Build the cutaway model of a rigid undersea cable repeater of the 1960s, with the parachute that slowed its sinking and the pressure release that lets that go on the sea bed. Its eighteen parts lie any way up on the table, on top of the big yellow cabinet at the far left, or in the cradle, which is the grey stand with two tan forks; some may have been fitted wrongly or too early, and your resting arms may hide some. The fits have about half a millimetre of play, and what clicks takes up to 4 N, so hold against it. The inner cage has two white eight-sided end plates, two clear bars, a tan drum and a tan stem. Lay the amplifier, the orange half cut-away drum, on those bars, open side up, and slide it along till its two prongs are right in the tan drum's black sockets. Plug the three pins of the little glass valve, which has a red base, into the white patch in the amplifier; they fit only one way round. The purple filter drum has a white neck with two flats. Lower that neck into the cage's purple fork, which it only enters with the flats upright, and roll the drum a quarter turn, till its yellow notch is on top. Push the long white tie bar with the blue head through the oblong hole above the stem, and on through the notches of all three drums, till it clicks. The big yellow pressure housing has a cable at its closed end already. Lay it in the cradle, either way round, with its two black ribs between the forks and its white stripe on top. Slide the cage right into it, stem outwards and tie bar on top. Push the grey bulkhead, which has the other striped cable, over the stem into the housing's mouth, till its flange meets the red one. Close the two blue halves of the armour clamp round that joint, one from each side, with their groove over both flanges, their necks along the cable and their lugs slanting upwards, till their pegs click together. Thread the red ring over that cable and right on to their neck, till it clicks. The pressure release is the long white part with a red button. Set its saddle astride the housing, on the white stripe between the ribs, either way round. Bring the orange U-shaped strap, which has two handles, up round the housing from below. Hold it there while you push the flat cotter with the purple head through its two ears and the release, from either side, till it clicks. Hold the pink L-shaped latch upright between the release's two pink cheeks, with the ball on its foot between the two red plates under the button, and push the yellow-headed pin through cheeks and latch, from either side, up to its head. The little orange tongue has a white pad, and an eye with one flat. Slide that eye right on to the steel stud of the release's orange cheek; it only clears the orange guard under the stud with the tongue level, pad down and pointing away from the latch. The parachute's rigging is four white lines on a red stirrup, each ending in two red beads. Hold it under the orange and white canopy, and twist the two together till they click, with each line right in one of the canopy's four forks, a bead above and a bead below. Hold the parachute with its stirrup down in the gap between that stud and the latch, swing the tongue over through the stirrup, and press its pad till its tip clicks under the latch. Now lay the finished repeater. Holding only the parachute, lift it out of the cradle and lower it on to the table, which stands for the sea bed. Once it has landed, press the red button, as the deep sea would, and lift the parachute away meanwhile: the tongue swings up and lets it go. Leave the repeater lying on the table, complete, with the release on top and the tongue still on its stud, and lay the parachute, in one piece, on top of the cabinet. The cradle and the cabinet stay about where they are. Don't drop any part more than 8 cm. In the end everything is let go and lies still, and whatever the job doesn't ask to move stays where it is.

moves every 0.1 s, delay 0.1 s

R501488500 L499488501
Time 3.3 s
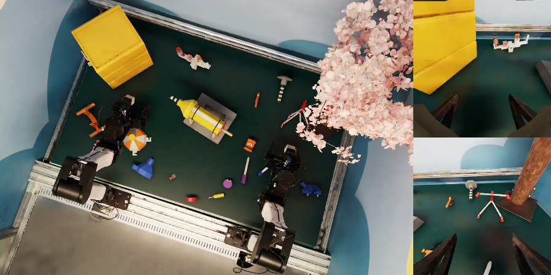C583 R578829289527536589595504470091 L431833333535541584593498463091

R502476499 L498477501
R501455496 L497458499
R501438495 L497443499
R496433489500500500500 L495437493500500500500
R491440483495500503500 L494442485495500501500
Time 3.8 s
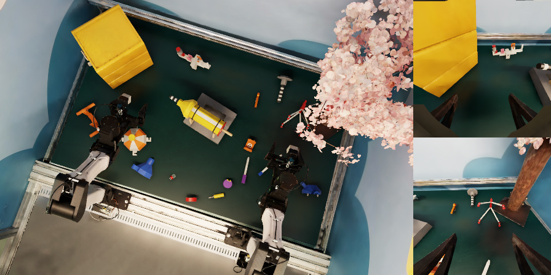C583 R577815288527533590595504470091 L430820333535538586593498463091

R483453479486499507500 L496450477487501503500
R478461478479499511500 L499455473480501504500
R473477482473498513500 L502467474474500506500
R472490483470499514500 L503479473470500508500
R473502481468500514500 L504492473468499509500
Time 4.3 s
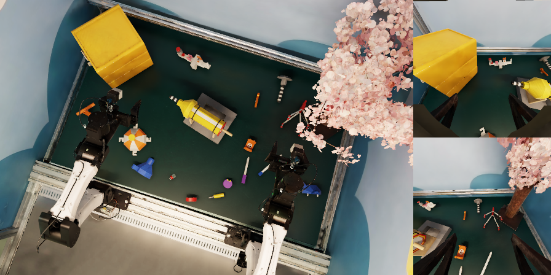C583 R571788285522542588596506472091 L431792328535544583593496463091

R474506479467501513500 L501499473467498511500
R475503474467502510500 L498499470468497512500
R475496469468502508500 L495494467470496513500
R476492463469502506500 L492489462472496513500
R477491457469502505500 L489487458472496514500
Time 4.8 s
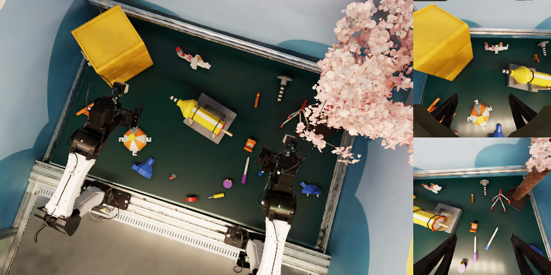C583 R562784282514569571596509472091 L434785323530570565593494463091

R482496457473502503500 L486493461476496513500
R488500461477503502500 L485498466481497512500
R493503466482503501500 L485503470484497510500
R496501474486503500500 L488501476488497508500
R496498479490502500500 L491498482491498506500
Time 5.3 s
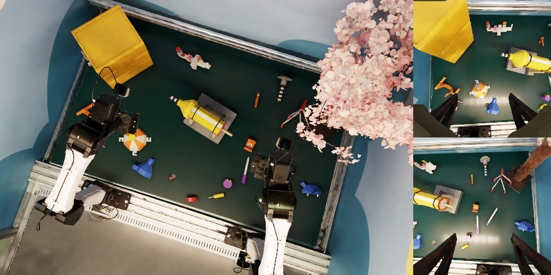C583 R555780271511587548595504470091 L432779312519587546594497466091

R496496483492501500500 L492496485493498505500
R496495485493501500500 L493495487494498505500
R496494486493501499500 L494494488495499505500
R497495488494501499500 L495495490496499504500
R499497491496501499500 L495496493497499503500
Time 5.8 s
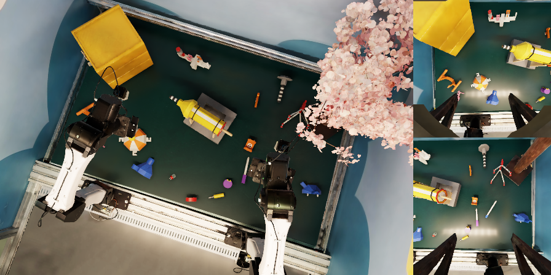C583 R553779267511591541595502469090 L431778308515591540594499467091

R500498492497501499500 L495498495498498503500
R500498494 L496498496
R500497496 L497497497
R500497496 L497497498
R500497497 L498497499
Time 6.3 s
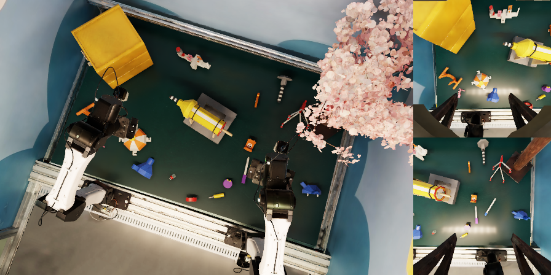C583 R553779265511592538595501469090 L430778306513592538595500468091

R500499498 L498499499
hold
hold
hold
hold
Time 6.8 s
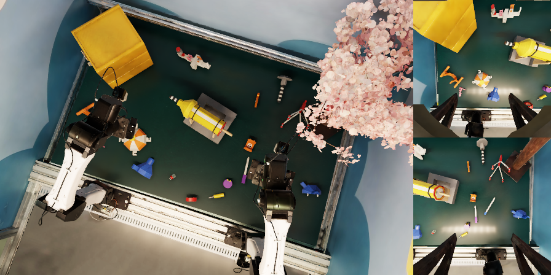C583 R553778265512592537595500469090 L430777306511592538595501469091

hold
R496505509500494501500
R491511517500488502500
R486517526500481504485
R482522531501476505485
R480524532501474505481
R478524532503473505488
R478522532505472505484
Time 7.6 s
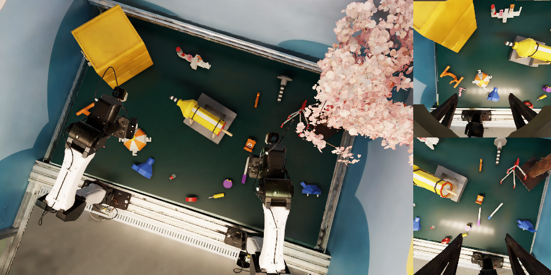C583 R548784273501593537599503489068 L430777306511592538595501469091

R478522530505472505489
R479521530506472506485
R478521529507472506490
R478521527508472506485
R479521525509472506490
